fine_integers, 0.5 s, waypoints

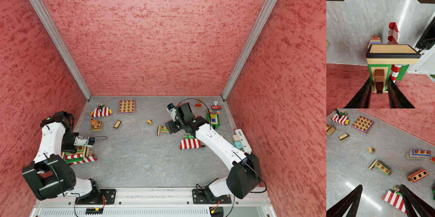R 342 -104 193, 55 33 -77, 54 -84 3, 80. L 202 432 142, -8 15 -99, -99 -16 5, 31. Camera -122 -36 893, 63 -1 -77, -1 -100 1
34219,-10405,19289,-26840,-8126,-9926,8045,20185,43199,14231,-23348,19895,2383,3108

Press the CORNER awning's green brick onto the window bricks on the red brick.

34204,-10384,19279,-26847,-8131,-9905,8146,20930,43410,14440,-23138,19545,1815,1776
